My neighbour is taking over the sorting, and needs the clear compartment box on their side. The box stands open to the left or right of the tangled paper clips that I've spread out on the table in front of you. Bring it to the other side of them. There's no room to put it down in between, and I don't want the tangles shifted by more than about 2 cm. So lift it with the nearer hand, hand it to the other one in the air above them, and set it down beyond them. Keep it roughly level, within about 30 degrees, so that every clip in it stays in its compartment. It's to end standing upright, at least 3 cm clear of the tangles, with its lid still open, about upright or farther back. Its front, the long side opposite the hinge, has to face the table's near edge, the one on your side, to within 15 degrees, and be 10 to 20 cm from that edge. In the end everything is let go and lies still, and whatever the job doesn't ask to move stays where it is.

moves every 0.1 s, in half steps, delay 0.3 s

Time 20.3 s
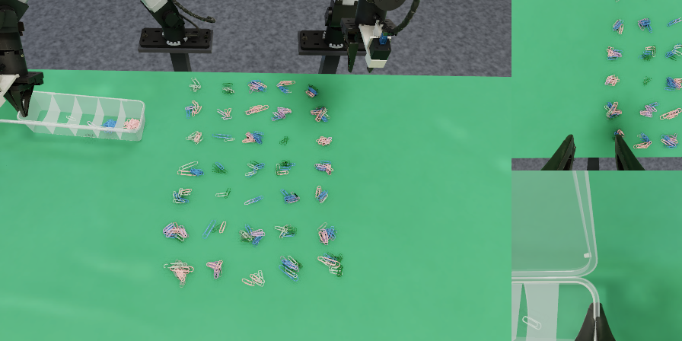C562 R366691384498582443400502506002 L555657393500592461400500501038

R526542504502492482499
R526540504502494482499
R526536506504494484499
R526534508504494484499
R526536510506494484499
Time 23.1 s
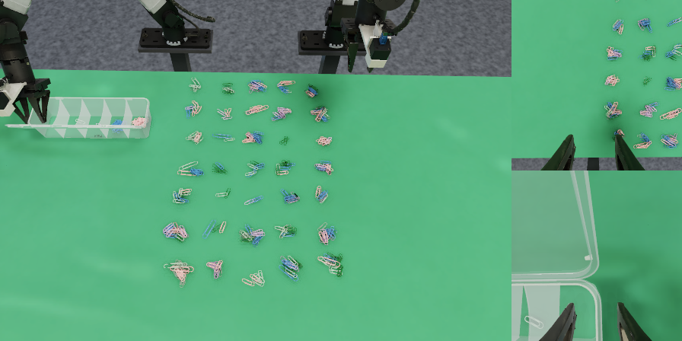C562 R369698385508583445401511503039 L555657393500592461400500501038

R484366566494498508500
R491366568494496508500
R502410546498494502500
R514456526500492498500
R516486510502492496500
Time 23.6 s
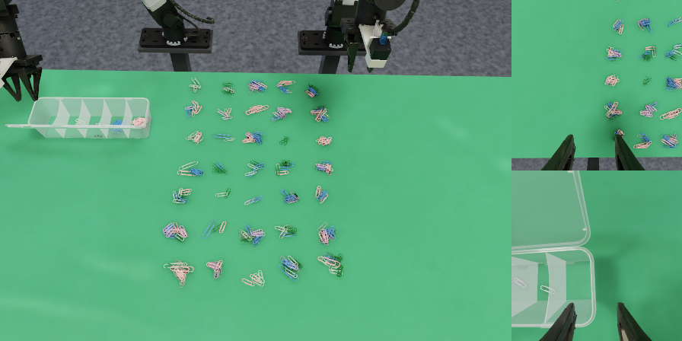C562 R365681396504583444401509506039 L555657393500592461400500501038

R512492504500494498500
R504490500
R500488498
R498488496
R498488496
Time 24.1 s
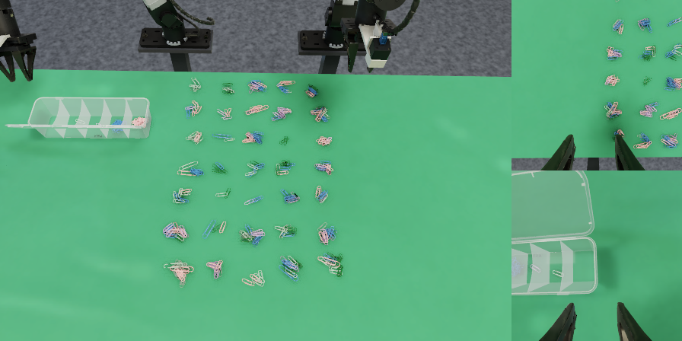C562 R367677400507583445401512505039 L555657393500592461400500501038

R498492496
R498496500
R498496500
hold
hold
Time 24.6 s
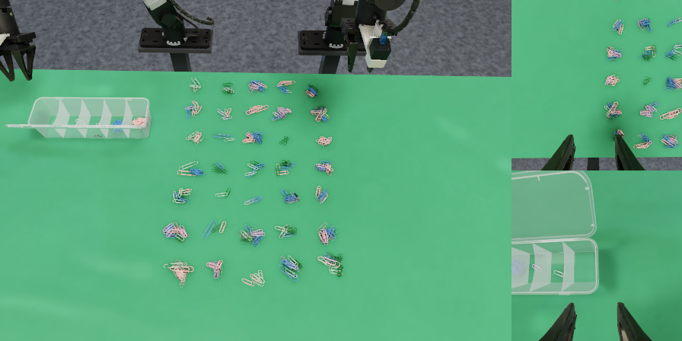C562 R367676400507583444401511503039 L555657393500592461400500501038

hold
hold
hold
hold
hold
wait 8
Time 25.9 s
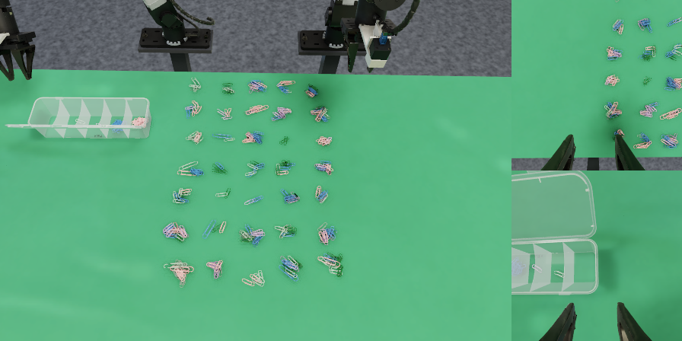C562 R367676400507582444401511503039 L555657393500592461400500501038

hold
hold
hold
hold
hold
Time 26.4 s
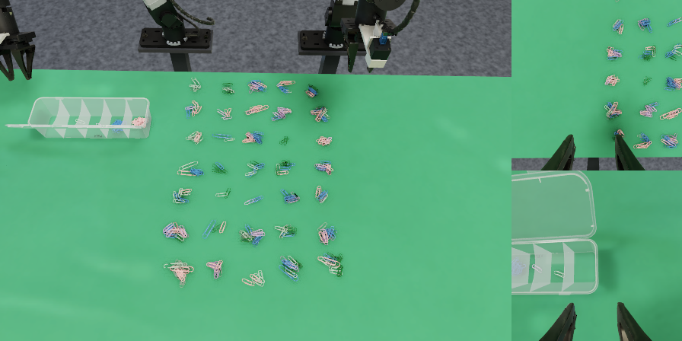C562 R367676400507582444401511503039 L555657393500592461400500501038

done
